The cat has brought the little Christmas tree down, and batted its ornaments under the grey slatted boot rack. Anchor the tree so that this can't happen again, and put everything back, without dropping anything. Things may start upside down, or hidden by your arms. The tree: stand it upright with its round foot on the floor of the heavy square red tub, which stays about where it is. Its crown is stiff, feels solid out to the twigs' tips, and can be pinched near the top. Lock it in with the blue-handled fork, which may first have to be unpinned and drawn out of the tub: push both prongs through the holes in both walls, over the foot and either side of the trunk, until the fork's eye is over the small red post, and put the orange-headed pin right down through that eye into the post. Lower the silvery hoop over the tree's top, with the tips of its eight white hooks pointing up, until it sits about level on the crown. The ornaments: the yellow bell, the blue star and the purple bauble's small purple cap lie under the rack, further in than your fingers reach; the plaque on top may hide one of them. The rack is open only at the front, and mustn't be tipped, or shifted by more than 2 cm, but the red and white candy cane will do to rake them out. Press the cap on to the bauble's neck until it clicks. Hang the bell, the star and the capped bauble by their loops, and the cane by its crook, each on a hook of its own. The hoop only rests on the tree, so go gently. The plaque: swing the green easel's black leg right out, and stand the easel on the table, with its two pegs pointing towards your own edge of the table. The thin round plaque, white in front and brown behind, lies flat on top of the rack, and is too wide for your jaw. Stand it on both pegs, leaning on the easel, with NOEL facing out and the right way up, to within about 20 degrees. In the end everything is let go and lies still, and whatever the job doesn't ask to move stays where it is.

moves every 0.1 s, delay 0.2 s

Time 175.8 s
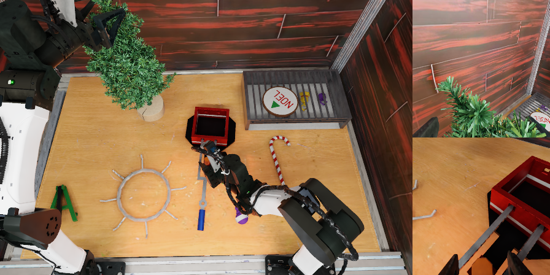C563 R497715341445550567577499564048 L446598380560500580580501440077

R500507498496500497500 L501503503
R500507498496500497500 L501504503
R500507498496500497500 L500503503
R501507498497500497500 L500503503
R502506498498500498500 L500504503
R502505498 L501504503
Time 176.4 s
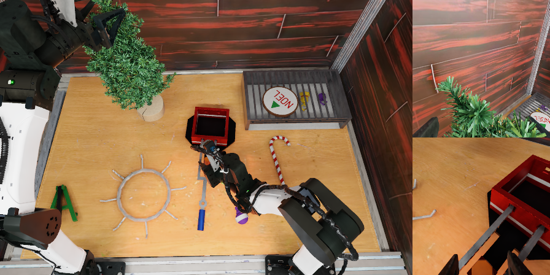C563 R497715341446552566577500564048 L446598380560500580580501440077

R502505498 L501504503
R501505498 L500504503
R501505498 L500504503
R501505498 L500504503
R502504498 L500503503
R502504498 L500504503
R502504498 L501504503
R501504498 L501503503
R501504498 L500503503
R501504498 L500503503
R502504498 L500503503
R502504498 L500503503
R502504498 L501504503
R501504498 L501503503
R501504498 L500503503
R501504498 L500502502
R502504498 L500502502
R502504498
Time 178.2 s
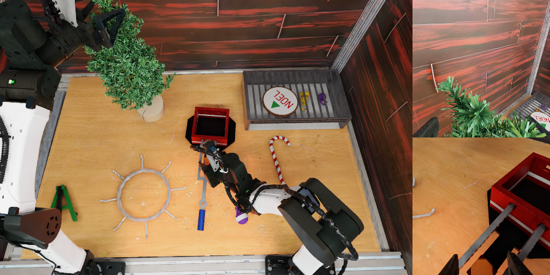C563 R497716341446552566577500564048 L446599381560500580580501440077

R502504499
R501503498499500499460
R501503498499500499460
R501503498499500499473
R502503499499500499484
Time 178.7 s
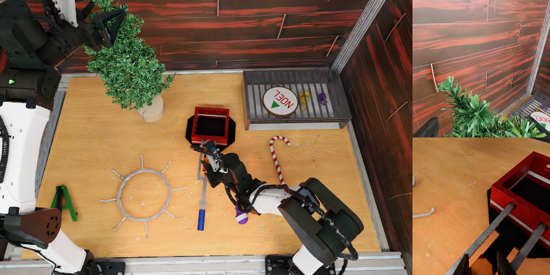C563 R497716341446553566577500564016 L446599381560500580580501440077

R502503499499500499484
R501503499499500499484
R501503498
R501503498
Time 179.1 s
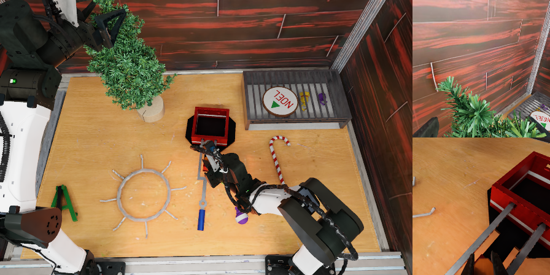C563 R497716341446553566577500564016 L447599381560500580580501440077

R501503498
R501503498
R501503499
R502503499
R502498499
R501493499
R501482498
R501471498
R507464498501500501490 L505500499
R513464497502500502490 L509501498
R534477493506499504490 L520503497
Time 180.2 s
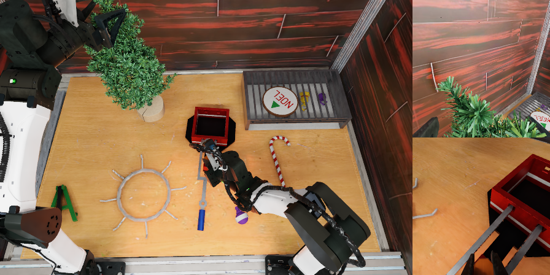C563 R497712340446554565577500564016 L447599381560500580580501440077

R554490489509498506490 L529504497500498500490
R564499485511497507490 L536506496
R557494485514494509490 L536509497499497501490
R540482489518491511490 L532511499499496501490
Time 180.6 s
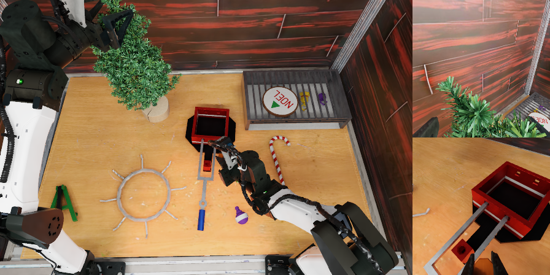C563 R512708339449551569580501560016 L453599380561500579579501439077

R531476491520490510490 L530512500499494501490
R522475492519489509490 L530514502499494501490
R517476492518489507490 L532515502499494501490
R510478492516489505490 L532515503499494502490
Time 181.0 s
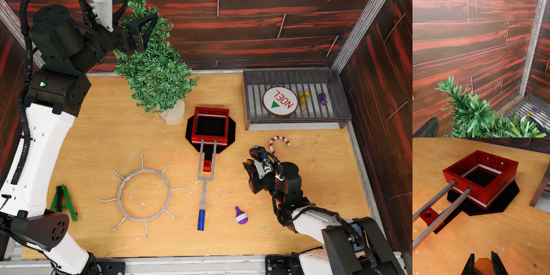C563 R531711336447543573582504557016 L465600378561500579579501439077

R505483492513490504490 L532516505499494502490
R500487492510491502490 L532516506499494502490
R498489493508492501490 L531512504500494502490
R496490494507494501490 L528505502502495501490
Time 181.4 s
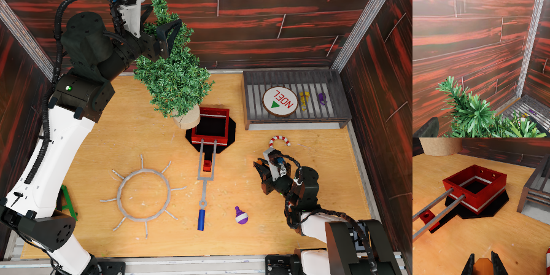C563 R538708335442533575580503560016 L478603377560501580580500440077

R495492495506495500490 L526499499503495500490
R495494495505496500490 L522497499504495500490
R496495496504496500490 L519496499504495500490
R496495496504496500490 L516497500503496500490
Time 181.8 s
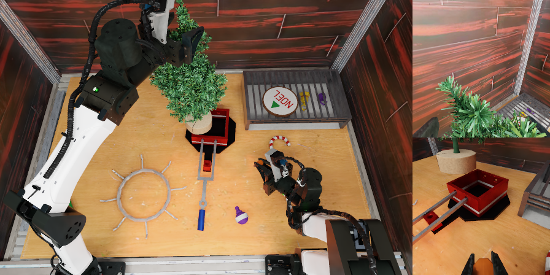C563 R538706334440529575578502562016 L489607377559504581581500441077

R496496496504496500490 L513498501503496501490
R497496496504497500490 L510498501502496501490
R497496496504497499490 L508499500502497501490
R497495496503497499490 L505499500502497501490
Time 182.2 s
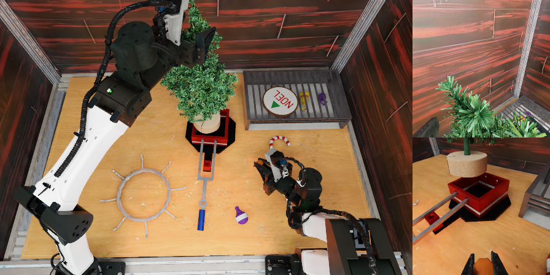C563 R538706334439529574578502563016 L494607376558502582582501442077

R497495496503497499490 L504501500
R497495496503497500490 L502501501
R497495497504497500490 L502500500
R497495497504497500490 L502500500
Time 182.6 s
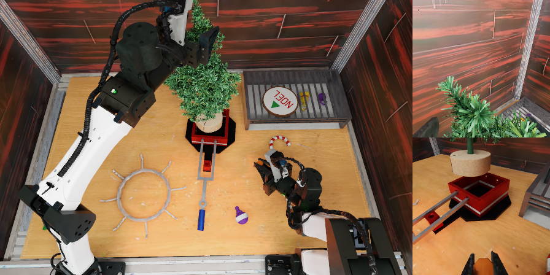C563 R538706334439529574578502563016 L495607376557502582582501443077

R497495497504497500490 L503500500
R497495496503497500490 L503500500
R497495496503497500490 L503500500
R498496497503498500490 L503500500
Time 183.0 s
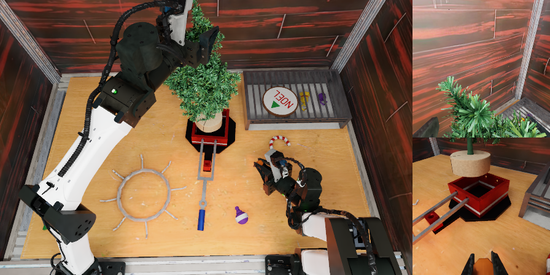C563 R538706334439529574578502563016 L495607376556502583583501444077

R498496497503498499490 L503500499
R498496497503498499490 L502499499
R498496497502498499490
R498496497502498500490
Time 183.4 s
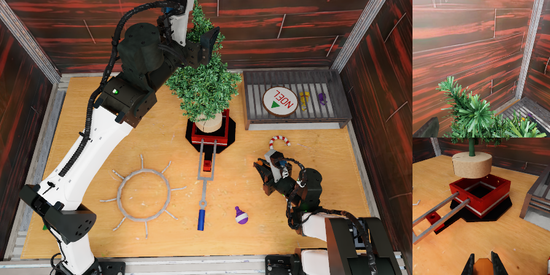C563 R537706334439528574577501564016 L496607376556502583583502444077

R498496497
R498497497
R499497497
R499497498
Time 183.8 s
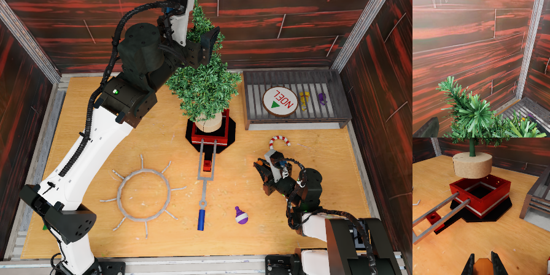C563 R537706334439528574577501564016 L496607376556502583583502444077

R499497498
R498497498
R498497498
R498497498 L501502501
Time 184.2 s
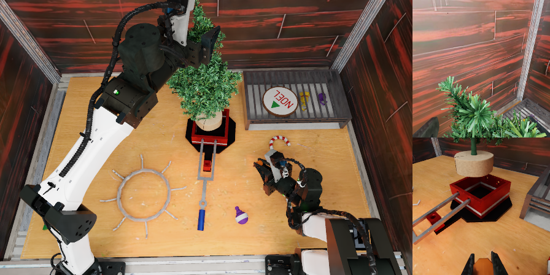C563 R537706334438528574577501564016 L496607376555501583583503445077

R498497498 L501502501
R498497498 L500502500
R499497498 L501502500
R499498498 L501502500
R499498498 L501502500
R500498499 L500502501
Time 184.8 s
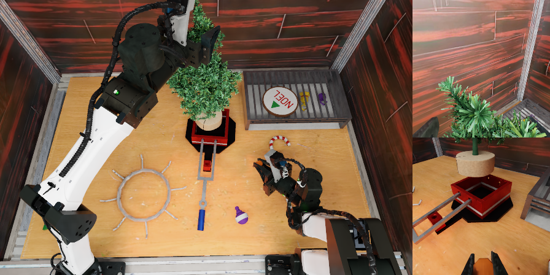C563 R537706334438528573576501565016 L496607376555501583583503445077

R500498499 L500502501
R500497500 L500502501
R500497500 L500502501
R500497500 L501503501
R500497500 L502505501
R500497500 L503508501
R500498500 L505512502
L506514502498501500490
L506512500
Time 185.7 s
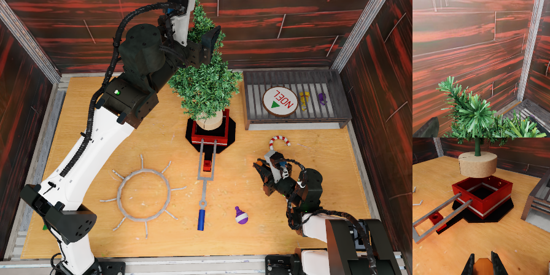C563 R537705334437527573576501565016 L496607377555501583583503445077

L505507500
L505508500
L503506499
L502505500
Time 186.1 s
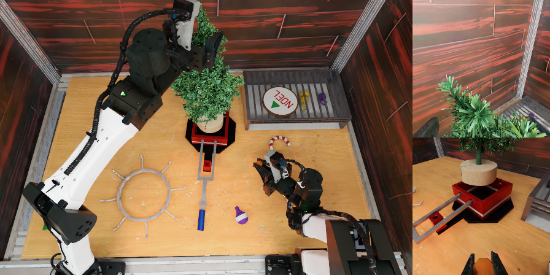C563 R537705334437527573576500565016 L498611377556502583583503444077

L501503499
hold
hold
hold
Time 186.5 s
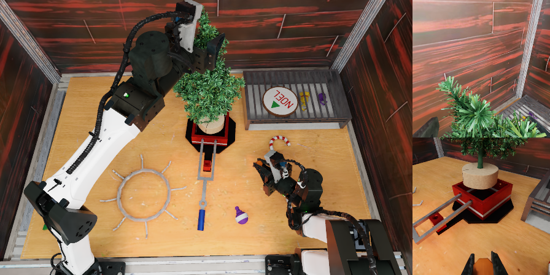C563 R537705334437527573576500565016 L499613377556502583583503444077

hold
hold
L499498498
L499497498
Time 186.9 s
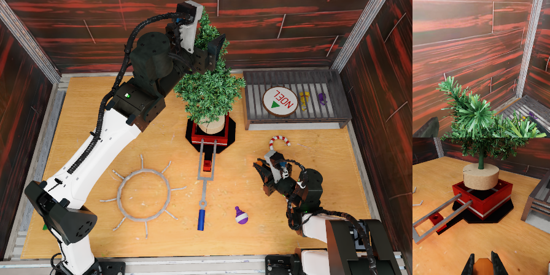C563 R537705333437527573576500565016 L499613377556502583583503444077

L499496498
L499496498
L498496498
L498496498
L498496498
L498496498
L498496498
L498496498
L498496499
L498496499
L498496498
L499496498
L499496498
L498496498
L498496499
L498496498
L498495498
L498495498
L498495498
L499494499
L500493500
L501495500
L502496501
L503501501
L502505501
L502509501
L502512501
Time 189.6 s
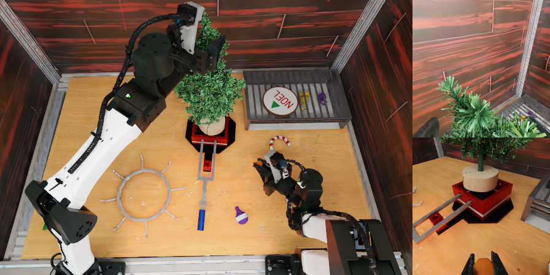C563 R537705333437527573576500565016 L499614378556502583583502444077

L500507499
L500505498
L500505498
L500502497
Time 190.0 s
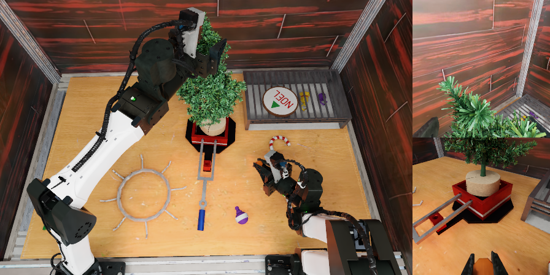C563 R537705333437527573576500565016 L500619379556502583583502444077

L499498496
L499497496
L499495495
L499494495
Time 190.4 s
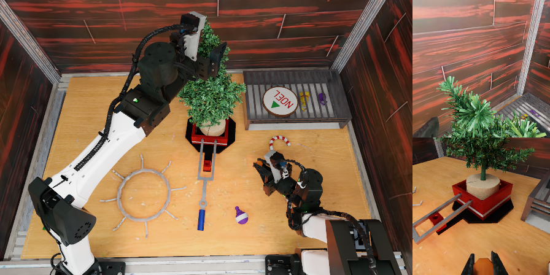C563 R537705333437527573576500565016 L500621379556503583583502444077

L499494495
L499493495
L499493495
L499493495
L499493495
L499493495
L499494495
L499495496
L499498497
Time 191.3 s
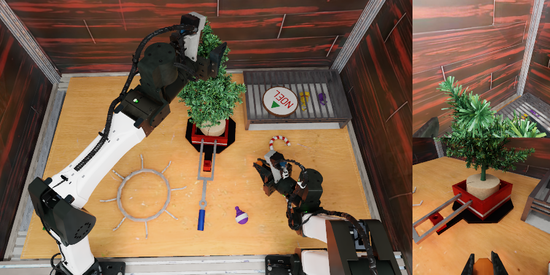C563 R537705333437527573576500565016 L500620379556502583583502444077

hold
L501502500
L501503500
L501503500
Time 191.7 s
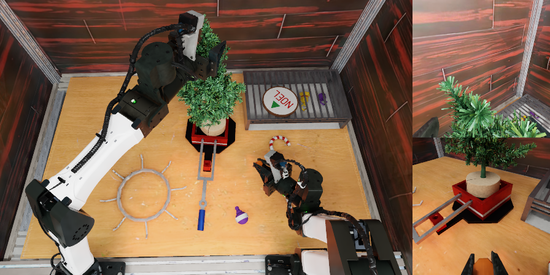C563 R537705333437527573576500565016 L500619378556501583583502444077

L501503500
L501503500
L501503500
L501503500
L501503500
L501503500
L500503500
L500503500
L500503500
L500503500
L500505500
L500506500
L500510500
L500514500
L500516500
L500516500499500499490
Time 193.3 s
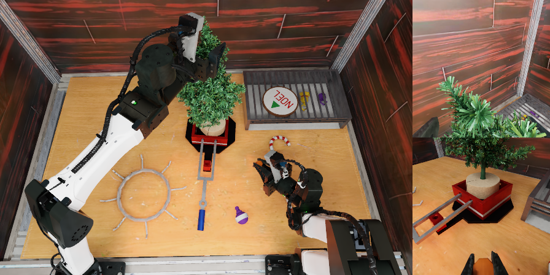C563 R537705333437527573576500565016 L499621378555501583583502445077

L500515500
L499514500
L499511500
L500509500
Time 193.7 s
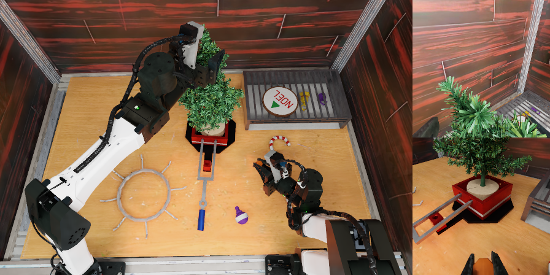C563 R537705333437527573576500565016 L499626378555502583583502445076

L500507500
L500506500
L500504500
L500503500
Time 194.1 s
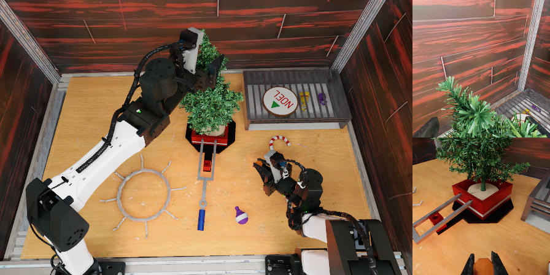C563 R537705333437527573576500565016 L499629377555502583583502445076

L500503500
L500503501
L501503501
L501503501
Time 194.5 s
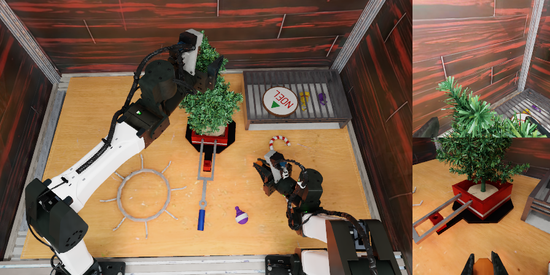C563 R537705333437527573576500565016 L499630377555502583583502445076

L501503501
L501503501
L501503501499501499515
L501503501499501499515
L501502501499501499514
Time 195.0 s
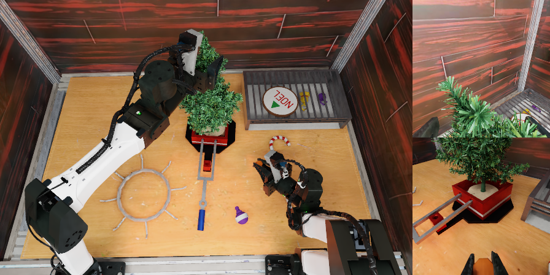C563 R537705333437527573576500565016 L499630377555501583583502445077

L502510503
L503519505496500503500
L505525507495500505500
L505526507495500505500
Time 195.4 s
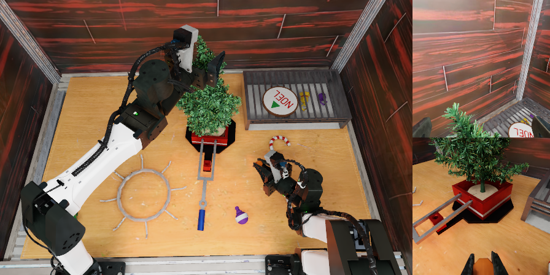C563 R537705333437527573576500565016 L498624376555495583583500445090

L505527507494500506500
L504528507494500506500
L504528507494500506500
L501528503494500506500
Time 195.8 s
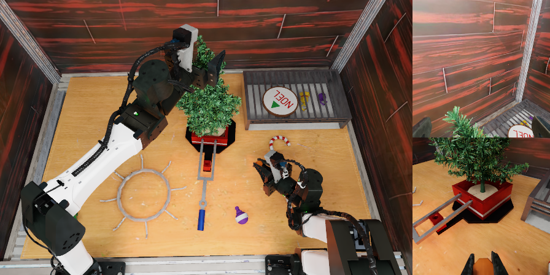C563 R537705333437527573576500565016 L498623375555493583583500445090

L498528498494500506500
L491527488494500506500
L485523480494500506500
L481520473494500505500
L480516471495500505500
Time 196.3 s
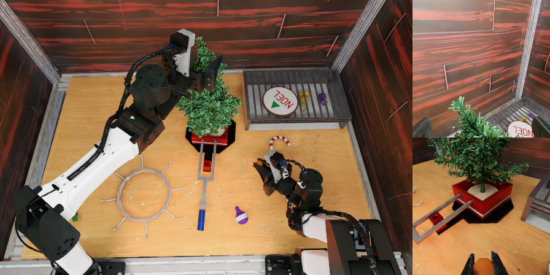C563 R537705333437527573576500565016 L496624372555495583583500445090

L481519472495500505500
L482524474494500506500
L490538468486496509500
L496550461479493513500
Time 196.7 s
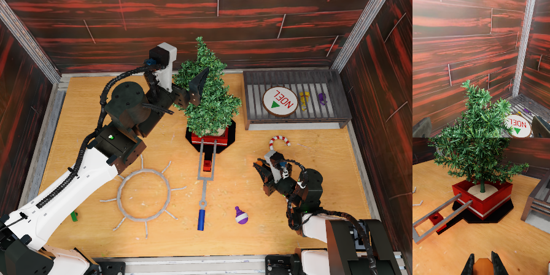C563 R537705333437527573576500565016 L487620359556493583583499444090

L502562454472490516500
L499574452467487520500
L496585453464483523500
L493590453462481526500
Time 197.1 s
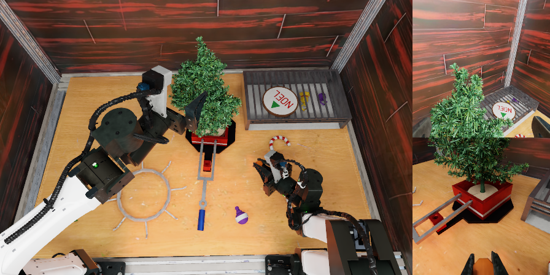C563 R537705333437527573576500565016 L488622339555504583583493445090

L489586451463480527500
L484578449465480527500
L483582453467480527500
L482589456469481528500
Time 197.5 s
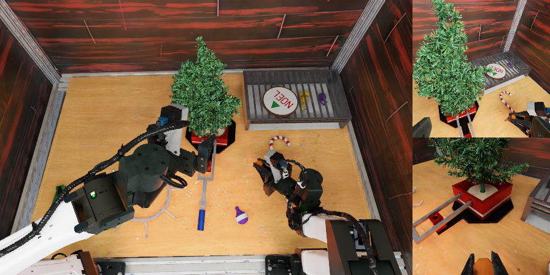C563 R537705333437527573576500565016 L491635322548533582588487454090

L482596464472483527487
L482597470475485524487
L483595477478487521481
L485598478478490520488
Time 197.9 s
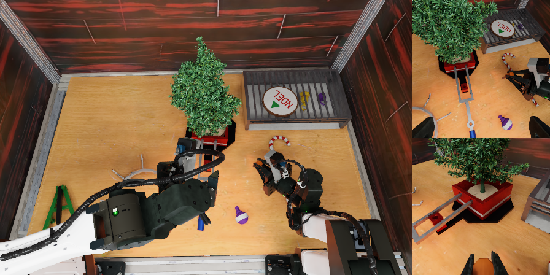C563 R537705333437527573576500565016 L492653306534560572593486467082

L490599477478492518482
L493598476478494517488
L495592477479495515489
L495586478481495514495
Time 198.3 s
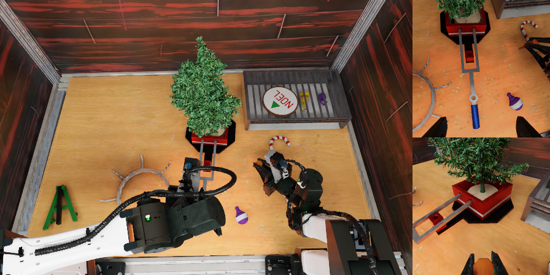C563 R537705333437527573576500565016 L491677300523575562597488478059

L494576479483495513500
L492570480484496513500
L490561483486497513500
L487556486488498514500
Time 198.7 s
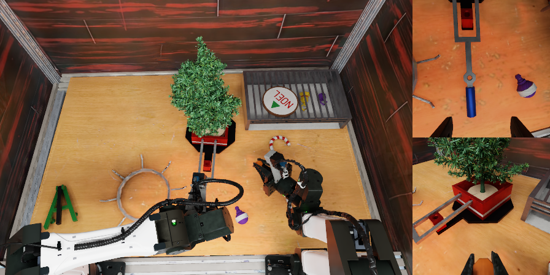C563 R537705333437527573576500565016 L494697294519585549598487484051

L484548488490498514500
L482544489491499515500
L480537491493499515500
L479533492494500516500
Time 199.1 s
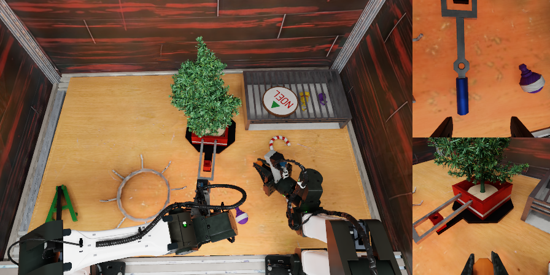C563 R537705333437527573576500565016 L497707291519589542598485488051

L477530493495500516500
L476529494496500516500
L475528494496501517500
L474528494496501517500
